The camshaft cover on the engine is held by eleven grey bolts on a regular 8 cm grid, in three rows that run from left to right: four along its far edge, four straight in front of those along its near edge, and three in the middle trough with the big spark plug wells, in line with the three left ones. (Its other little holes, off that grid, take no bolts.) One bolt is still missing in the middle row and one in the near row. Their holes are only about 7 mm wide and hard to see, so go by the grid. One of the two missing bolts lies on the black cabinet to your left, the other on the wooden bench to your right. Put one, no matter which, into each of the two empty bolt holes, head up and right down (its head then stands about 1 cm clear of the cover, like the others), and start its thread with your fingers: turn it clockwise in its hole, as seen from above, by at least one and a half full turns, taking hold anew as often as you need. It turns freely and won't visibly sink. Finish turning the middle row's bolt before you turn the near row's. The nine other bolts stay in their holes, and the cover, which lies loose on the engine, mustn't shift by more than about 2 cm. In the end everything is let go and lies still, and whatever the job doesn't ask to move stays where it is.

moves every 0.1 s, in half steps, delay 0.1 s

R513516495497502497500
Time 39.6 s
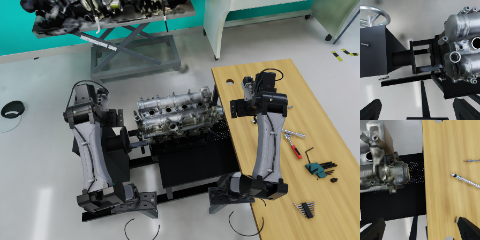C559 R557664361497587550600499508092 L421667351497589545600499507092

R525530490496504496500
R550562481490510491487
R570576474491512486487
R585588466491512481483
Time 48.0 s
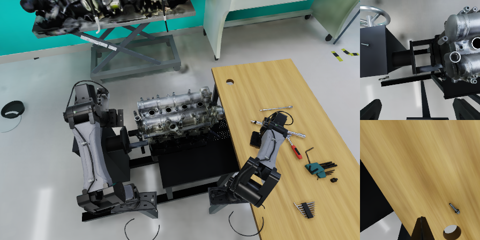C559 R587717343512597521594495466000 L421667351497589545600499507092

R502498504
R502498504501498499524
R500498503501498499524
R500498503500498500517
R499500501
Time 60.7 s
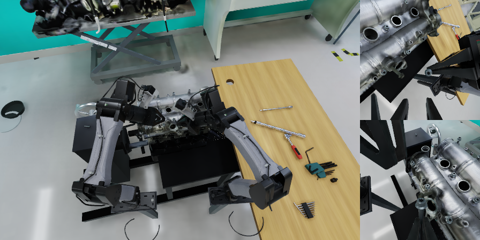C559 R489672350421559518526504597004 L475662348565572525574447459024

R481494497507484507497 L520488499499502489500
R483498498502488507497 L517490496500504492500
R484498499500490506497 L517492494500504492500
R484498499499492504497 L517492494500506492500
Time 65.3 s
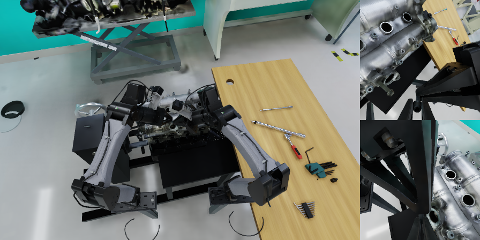C559 R485671349418555513516500599004 L483665351568568527572446456012

L503498497499502499488
R501500501500500500518 L503498497
R500498500500500500518 L501498496
R500498500500500500514 L503498497
L503494500
L503492500
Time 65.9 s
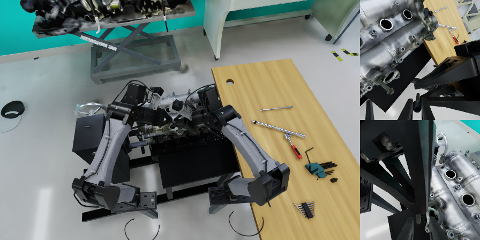C559 R485671349418556513516500599021 L483666350568569525572445457012

L501492501
R510494498 L501494501
R521492495 L501494501
R542484490 L500494503
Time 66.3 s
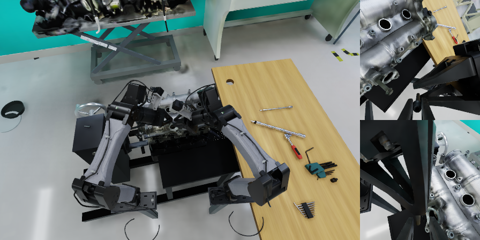C559 R486671349418556514517500599021 L483666350568569525571445457012

R559476483 L500494503
R557470476 L500494503
R544462470500492506500 L500496503
R523468466500490506500 L500496503
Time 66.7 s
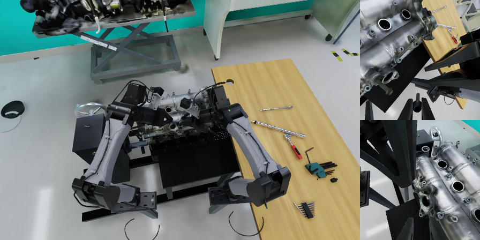C559 R494671351420557517520500598021 L483666350568569525571445456012

R509474470499490504500 L500496503
R500478473499492504500 L500496503
R499476477500492506500 L500496503
R499476480499494507500
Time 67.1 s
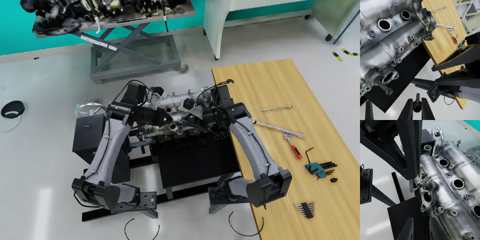C559 R496670350420558515519500598021 L483665350568568525571445456012

R499476480499494507500
R499480483500496506500
R499486489
R501494493
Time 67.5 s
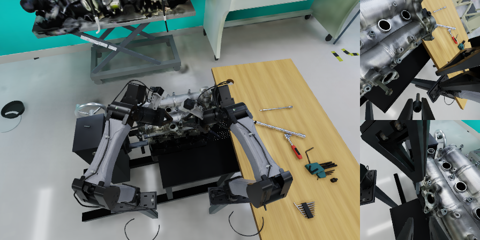C559 R496668347418556513516501599021 L483665350568568525571445456012

R500498500
hold
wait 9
R519500503497514494500 L485504511496488504490
R537498504494528489500 L470510521493476510490
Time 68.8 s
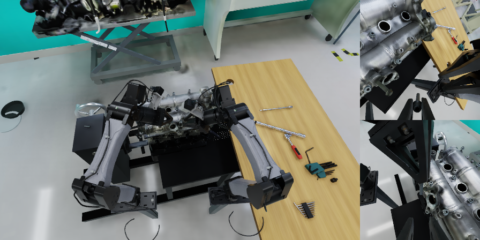C559 R496667347418555513516501599021 L483665350569568526571445456012

R578494504486562479500 L435522544485452519490
R612490499480588471500 L402536565477428528490
R644490499473614467506 L374550585469408534490
R661496501467630468506 L358562587462398539490
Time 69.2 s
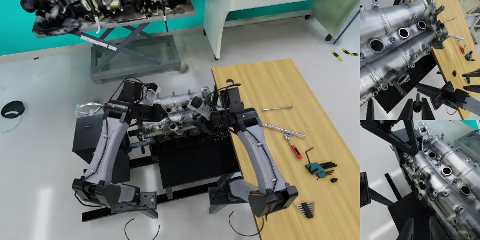C559 R507664347428562532542501591023 L476665357559572536581449471012

R667508504463636472500 L359568577459394541490
R667514504463636475500 L364572566461396543490
R642516502472616480500 L387574541465404547490
R616514498479596484500 L402576524468410550490
